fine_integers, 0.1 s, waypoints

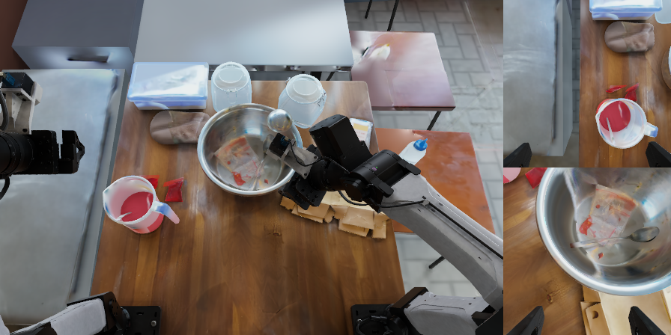R 280 -73 176, 29 47 -83, 86 -52 1, 71. L 271 356 325, 48 0 -88, 0 -100 0, 95. Camera -2 24 861, 41 -2 -91, -1 -100 1
28020,-7297,17575,-24077,-13634,-7321,7146,27083,35572,32470,30425,-23,7792,9460

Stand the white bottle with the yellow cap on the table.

26835,-11865,17294,-23974,-13759,-7048,7642,27083,35570,32478,30422,-22,7796,9460
